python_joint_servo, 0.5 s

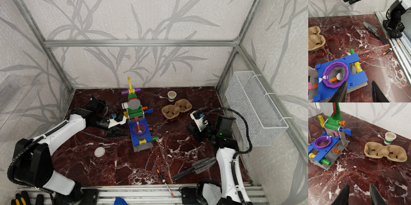R joints -15 56 40 -29 -45 -35, 283 -257 202, 66 55 -50, 64 -77 0, 33. L joints -17 89 64 -44 58 66, 263 68 190, -8 -86 -50, -100 9 1, 38. Camera -121 -72 892, 63 0 -78, -1 -100 0
right.servo_j([-0.254, 0.971, 0.695, -0.508, -0.783, -0.615])
right.gripper.move(0.033)
left.servo_j([-0.296, 1.556, 1.121, -0.776, 1.010, 1.149])
left.gripper.move(0.038)

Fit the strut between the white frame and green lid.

right.gripper.move(0.034)
left.servo_j([-0.553, 1.591, 1.090, -0.737, 0.815, 1.193])
